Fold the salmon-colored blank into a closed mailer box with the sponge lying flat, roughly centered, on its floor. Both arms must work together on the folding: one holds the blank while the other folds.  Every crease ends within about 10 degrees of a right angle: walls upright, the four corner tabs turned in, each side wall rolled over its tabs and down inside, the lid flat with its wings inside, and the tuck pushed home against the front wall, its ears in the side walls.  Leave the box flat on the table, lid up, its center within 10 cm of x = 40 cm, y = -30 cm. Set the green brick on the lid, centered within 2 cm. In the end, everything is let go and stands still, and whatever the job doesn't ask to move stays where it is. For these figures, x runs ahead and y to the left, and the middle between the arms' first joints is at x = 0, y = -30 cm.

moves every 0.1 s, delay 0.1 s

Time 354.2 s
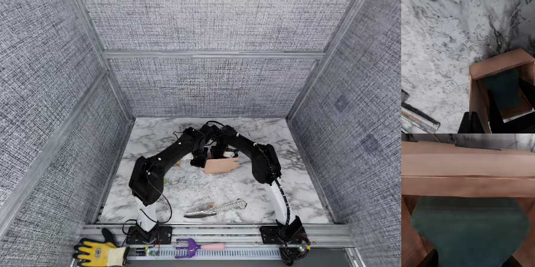C550 R520712371483598489513491401060 L502692355514599505525492597002

R503466496498499504500
R501475493497499503500
R499480492498499504500
R497483493498500504500
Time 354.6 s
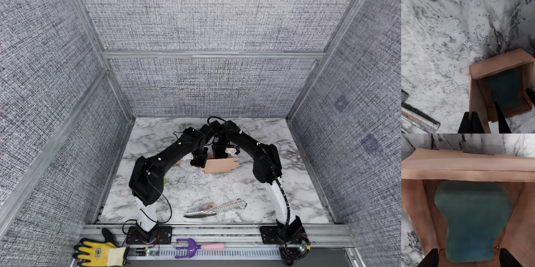C550 R522708371483598488514491401060 L502692355514599505525492597002

R497484494498500504500
R497484494498500504500
R496485495499500505500
R496487497500500504500
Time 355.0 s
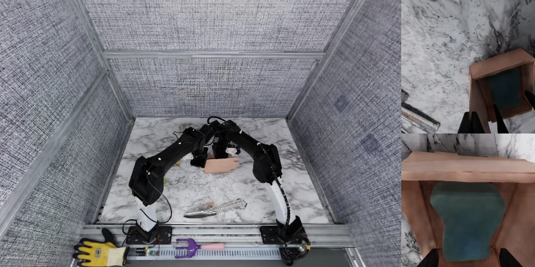C550 R522707370484598487514489402060 L502692355514599505525492597002

R496488498501500504500
R498489499501500503500
R498489500
R500492501
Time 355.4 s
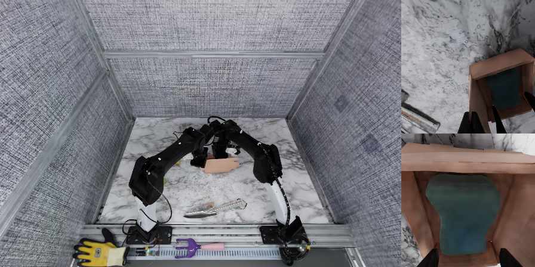C550 R521705370481597486514489402060 L502692355514599505525492597002

R500497501
hold
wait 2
R515486507503498498500
R530472513506496497500
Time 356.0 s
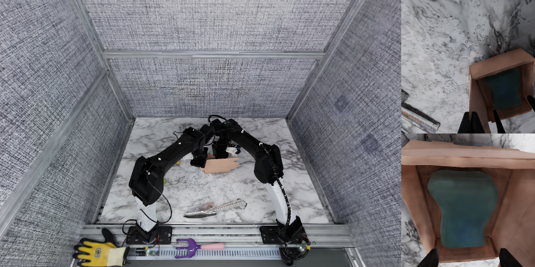C550 R521704370480597486514489402060 L502692355514599505525492597002

R542460517510492494495
R548454518514489491495
R544454510515487488494
R538457503514486487500
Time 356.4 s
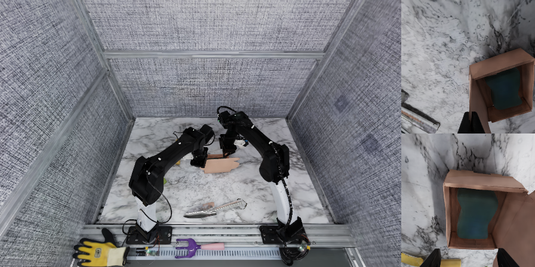C550 R534690376484599497520501402054 L502692355514599505525492597002

R531460496513486486500
R526461493513487486500
R521466489511489488500
R517470485510491490500
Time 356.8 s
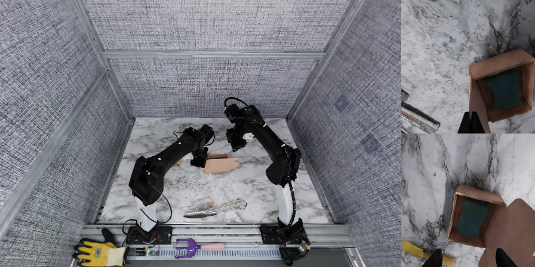C550 R542677374493599508532510406052 L502692355514599505525492597002

R511480478506494492500
R508491473503496493500
R505500481501498494500
R502505485501499495500
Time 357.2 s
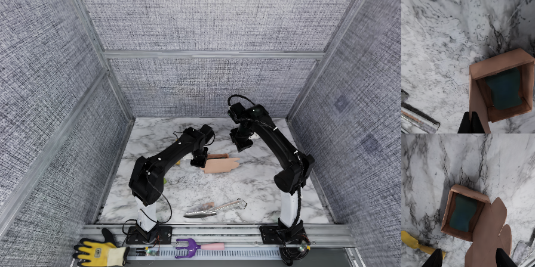C550 R545669365496599512538513408052 L502692355514599505525492597002

R501506488501500496500
R500507487501501497500
R499504489503501498500
R498503493503502498500
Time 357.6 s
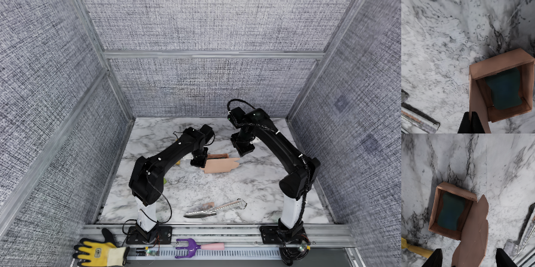C550 R545670359498599511539511409052 L502692355514599505525492597002

R498504496503502498500
R498505497503502498500
R499506496502502497500
R499505496503501498500
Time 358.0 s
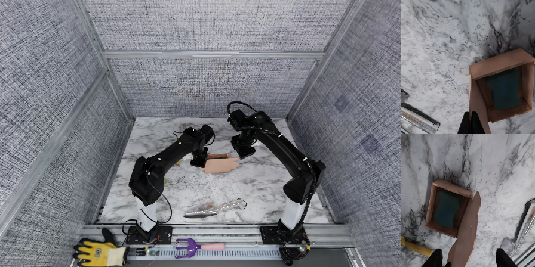C550 R545669356497599511539511408052 L502692355514599505525492597002

R499504499503501498500
R500505501502501498500
R499505504502502498500
R498506505502502497500
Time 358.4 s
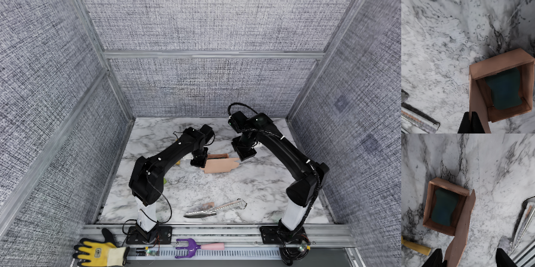C550 R545669354497599512539512409052 L502692355514599505525492597002

R498506505502501497500
R498506505502501497500
R499506504
R500506504
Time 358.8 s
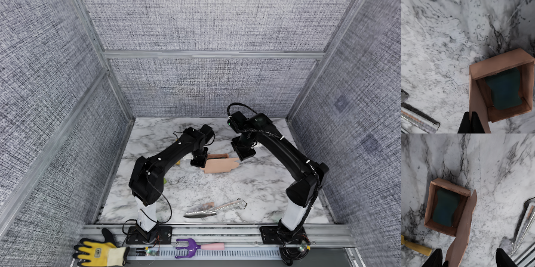C550 R545669355498599514538513409052 L502692355514599505525492597002

R500505503
R500504502
R499504501
R499504500
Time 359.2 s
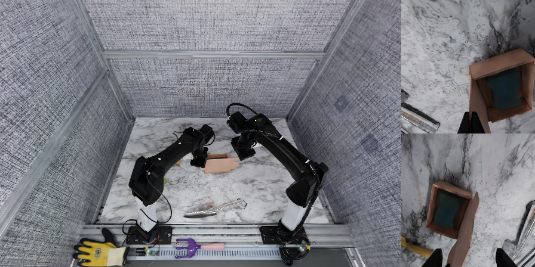C550 R545669356499599515538514408052 L502692355514599505525492597002

R499504500
R500503500
hold
hold
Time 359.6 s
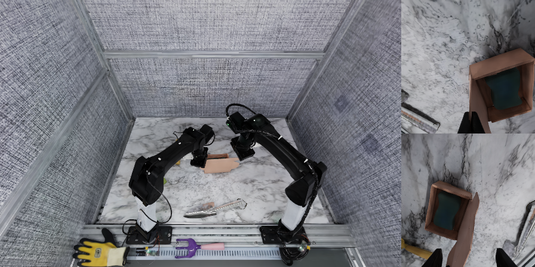C550 R545670356500599514538513408052 L502692355514599505525492597002

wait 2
R500513500498500500500
R500527501
R499534503497500501500
R497528506
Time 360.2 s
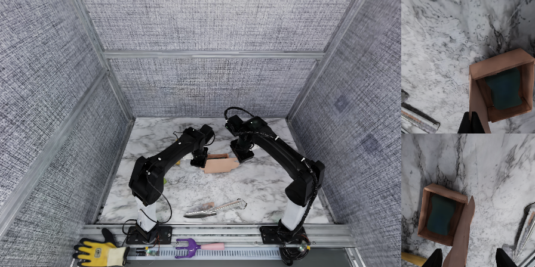C550 R546679354503600509538507408052 L502692355514599505525492597002

R495518508501500504500
R494510507501499504500
R495508506501499504500
R497509504500499504500
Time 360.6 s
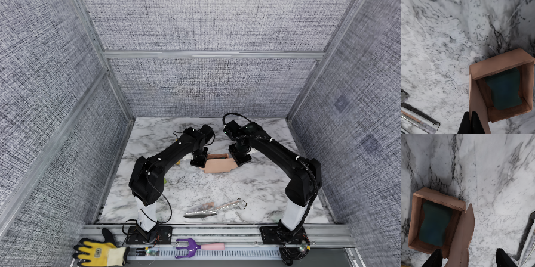C550 R545684356502599510538508408052 L502692355514599505525492597002

R498512502
R498510502
R497507503
R497507503
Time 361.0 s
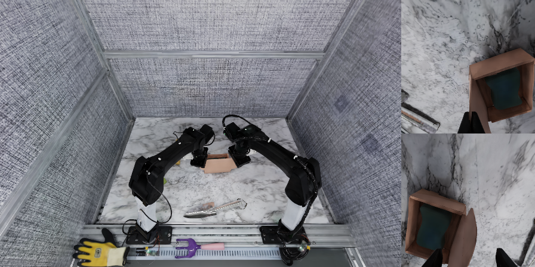C550 R545688356502600509538508408052 L502692355514599505525492597002

R498507503
R498506502
R498503502
R498501501
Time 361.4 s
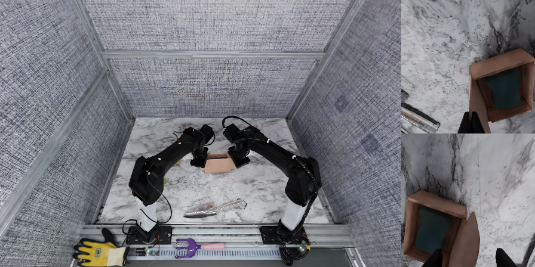C550 R545690357502600510538508408052 L502692355514599505525492597002

hold
hold
hold
hold
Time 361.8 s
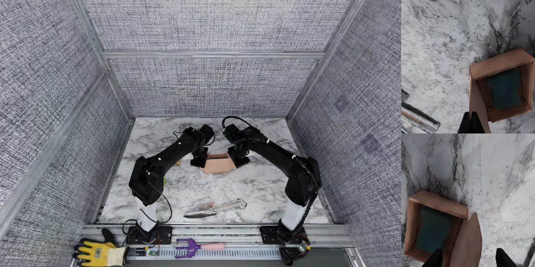C550 R545690357501599510538509408052 L502692355514599505525492597002

hold
hold
hold
hold
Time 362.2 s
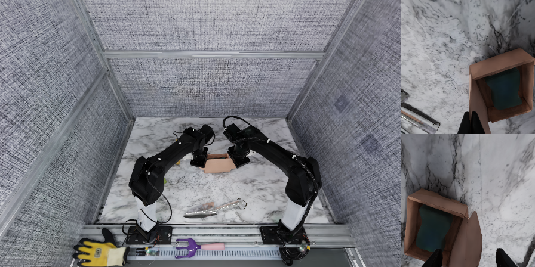C550 R544691357499600509539508408052 L502692355514599505525492597002

hold
hold
R501499500499500505487
R501499501497499511487
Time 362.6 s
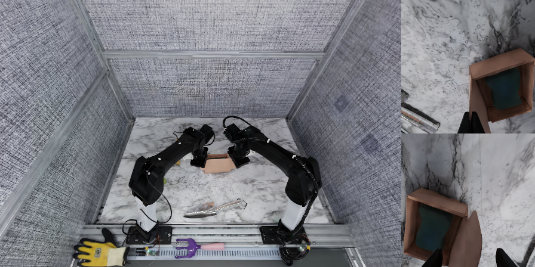C550 R544691357499600508539508408047 L502692355514599505525492597002

R501498501496499515484
R499493501496498519490
R495490500499497515476
R493488499501497511481
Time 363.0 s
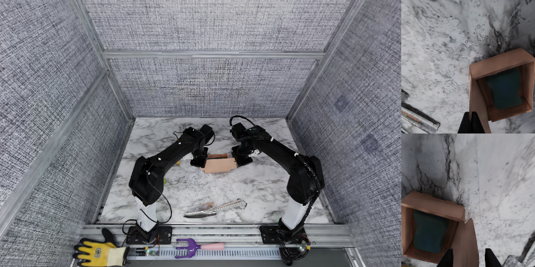C550 R547693357486599501536506407022 L502692355514599505525492597002

R492489498502497506490
R493490498502497504500
R495490499503498503500
R496490499503499503500
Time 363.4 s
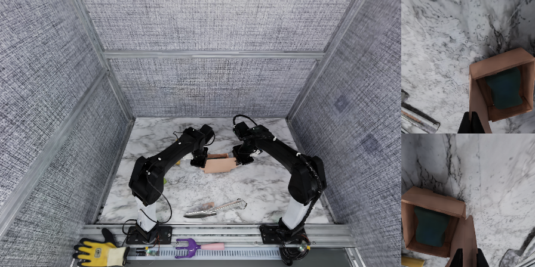C550 R546693357482598501537507407013 L502692355514599505525492597002

R496491499503499502494
R497494499502499501494
R498499500
hold
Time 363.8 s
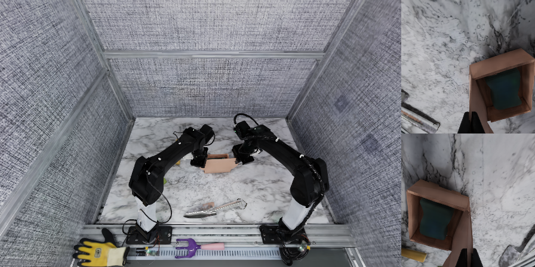C550 R545690357480598503538510408004 L502692355514599505525492597002

hold
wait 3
R499501502500493499500
R499501503501485499500
R498500504501479498500
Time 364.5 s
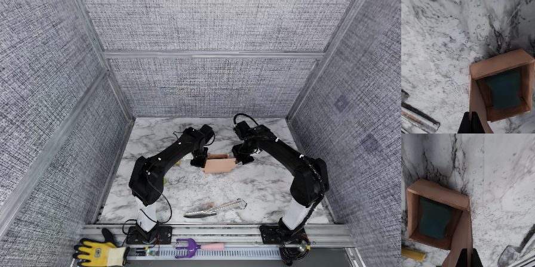C550 R545690357480598503542511410004 L502692355514599505525492597002

R498501504501475498500
R498502504501474498500
R498503502502473499500
R497503502501473499500
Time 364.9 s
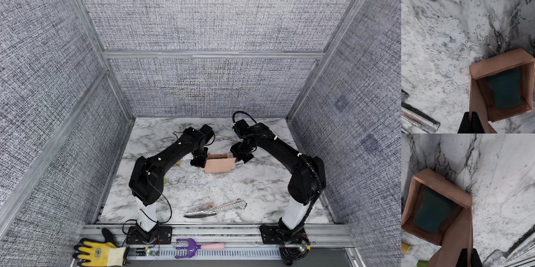C550 R545689359481598502563514423004 L502692355514599505525492597002

R497503502501472499500
R496503502501472500500
R496503502502472500500
R496503501501472500500
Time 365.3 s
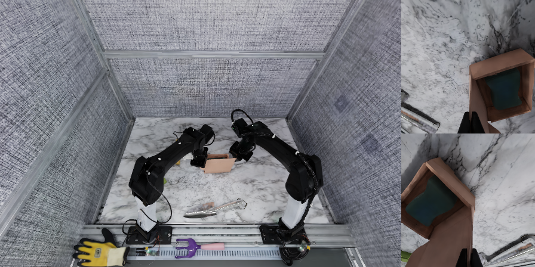C550 R544689360481598500580516443004 L502692355514599505525492597002

R496503501500472499500
R496503500499472498500
R496503499498472498500
R496503498498472497500
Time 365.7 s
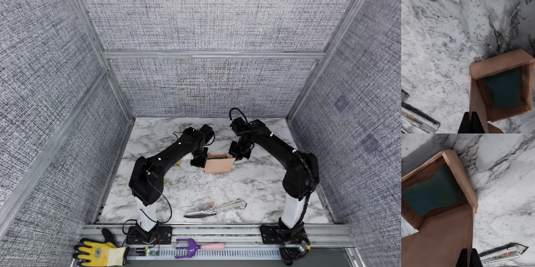C550 R543689360482598497593516466004 L502692355514599505525492597002

R496503497498472497500
R497504497498472497500
R497504497498472496500
R498504496498473496500
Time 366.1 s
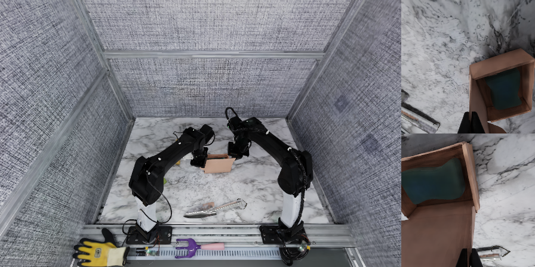C550 R541689361485599493599515492004 L502692355514599505525492597002

R498504496498473496500
R500504496498480497500
R501504497498488497500
R501504497497494498500
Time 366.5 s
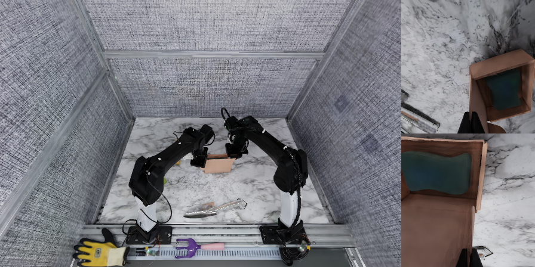C550 R540689360488599491598513513004 L502692355514599505525492597002

R501504498497497498500
R501504499497498498500
R502504499497499498500
R502504499
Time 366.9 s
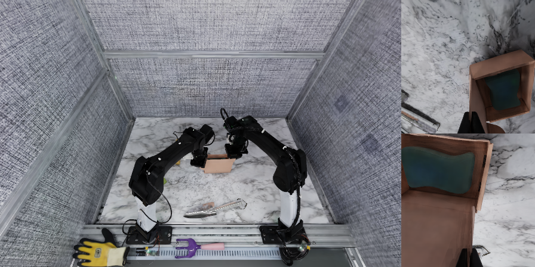C550 R540689360489599489598513516004 L502692355514599505525492597002

R501503499
hold
hold
hold
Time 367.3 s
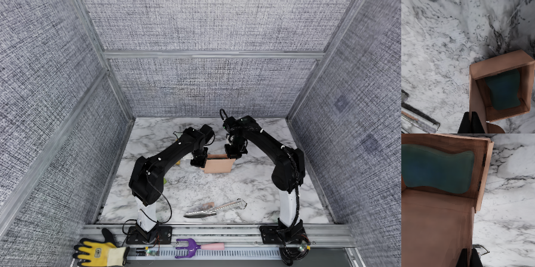C550 R540690360490599488598512516004 L502692355514599505525492597002

hold
R500500500500505502500
R500500500499510504500
R501500500498514506500
R500500499497516507500
R499496500499513507500
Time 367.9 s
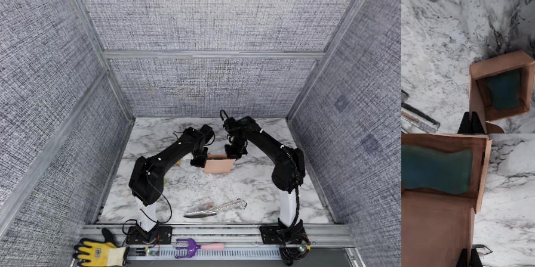C550 R540692359488598485599513508004 L502692355514599505525492597002

R499493500501509506500
R498492500502505505500
R498492500502504505500
R498492500502503505500
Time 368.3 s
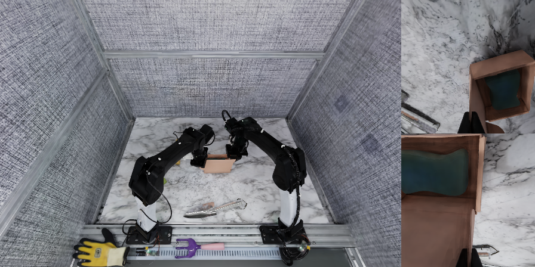C550 R540692359486598485599514503004 L502692355514599505525492597002

R498492500502503505500
R498492500502502504500
R498492500502501503500
R497493500501500503500
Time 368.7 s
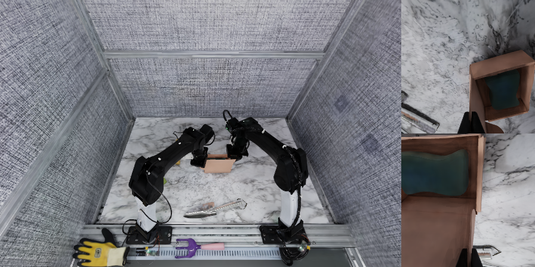C550 R541692359485598487599516500004 L502692355515599506525491597002

R497494500501499503500
R497495499
R497496499
R497496499
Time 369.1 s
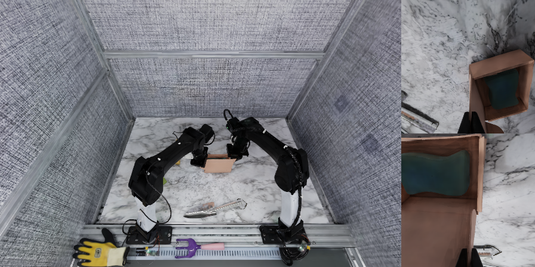C550 R541691359484598487599516499004 L502691355515599506525490596002

R497497499 L499502499
R497497499 L499502499
R497498499 L499502499
R497498499 L499502499
R497498499 L499502499
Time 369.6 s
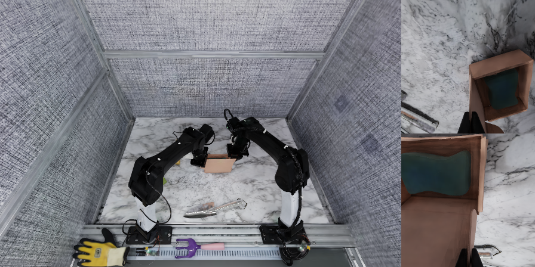C550 R541691359483598487599517500005 L502691355515599506525490596002

R498498500 L499502499
R498498500 L499502499
R499498500 L499502499
R499498500 L499502499
L500502499
hold
L500502500
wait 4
L500501501501508500500
L501501502502516499500
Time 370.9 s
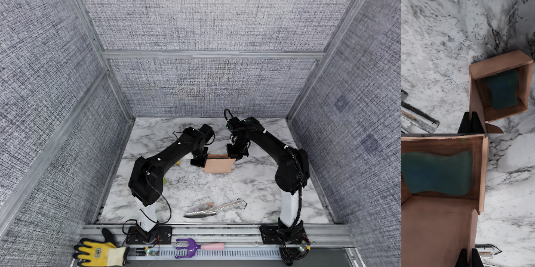C550 R540691359483598487598518500005 L502691355515599506525491596002

L502501503503523499500
L503501504504527499500
L503500505504528498505
L504500507504529497505
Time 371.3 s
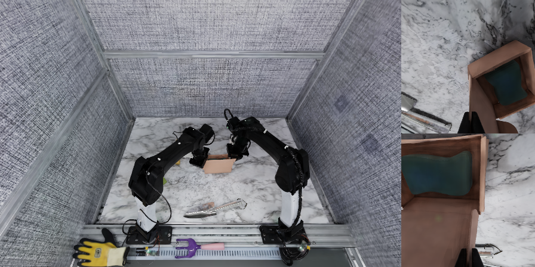C550 R540690359482598487598518501006 L502691355516599504546489588003

L504500508503529497500
R500502500 L504500509504530497500
R501502500 L504500508504530497500
R501503500 L503500507504530497500
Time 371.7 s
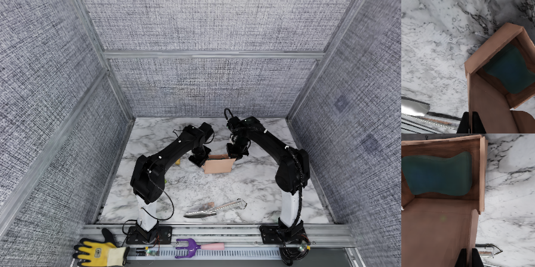C550 R540690359482598488598519501006 L504691355520598500568486572004

R501502500 L503499507504530498500
R501502500 L503498508504530497500
R501502500 L503498508503530498500
R501502500 L503498508503530497500
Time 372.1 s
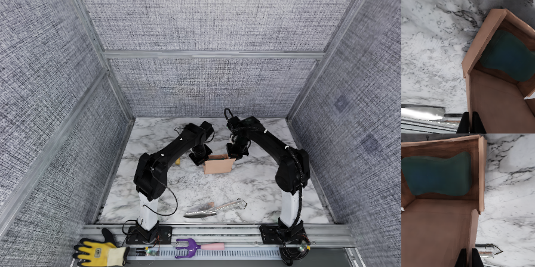C550 R540690359481597488598519501006 L504691356520598494585485551004

R501502500 L503498508503530498500
R502502500 L503498507504530498500
R502502500 L503498506504530498500
R501502500 L503498506504530498500
